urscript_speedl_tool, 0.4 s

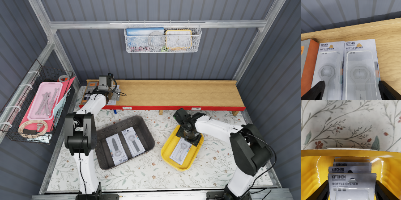R 200 859 406, 11 98 17, 84 0 -54, 67. L -257 774 673, -14 70 70, 98 22 -2, 88. Camera 902, -1 78 62, 100 1 0

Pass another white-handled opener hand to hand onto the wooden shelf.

speedl(in_tool([0.009, 0.000, -0.048, 0.00, 0.00, 0.00]), a=5) # right
rq_move(106) # right
speedl(in_tool([-0.009, 0.010, -0.093, -0.01, -0.01, 0.06]), a=5) # left
rq_move(12) # left
